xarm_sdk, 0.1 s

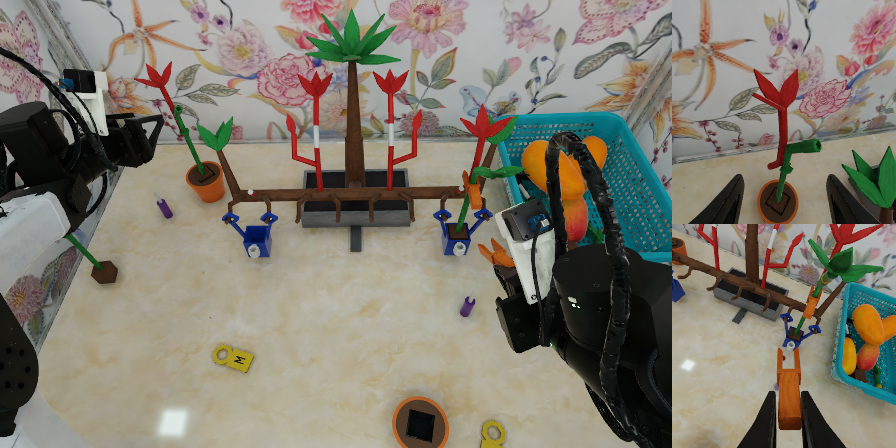R 255 -171 267, 82 19 -54, 35 -92 21, 13. L 545 369 257, 93 -31 -20, -28 -95 14, 61. Camera -2 -1 710, 59 7 -80, 4 -100 -5
right.set_servo_cartesian([255.4, -171.4, 267.2, 158.8, -54.9, 38.3])
right.set_gripper_position(123)
left.set_servo_cartesian([545.3, 368.5, 256.8, 145.9, -76.1, 16.6])
left.set_gripper_position(554)

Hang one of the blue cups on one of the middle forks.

right.set_servo_cartesian([255.4, -171.3, 267.3, 158.9, -54.9, 38.3])
right.set_gripper_position(0)
left.set_servo_cartesian([481.7, 336.6, 254.2, 139.7, -81.0, 33.4])
left.set_gripper_position(565)
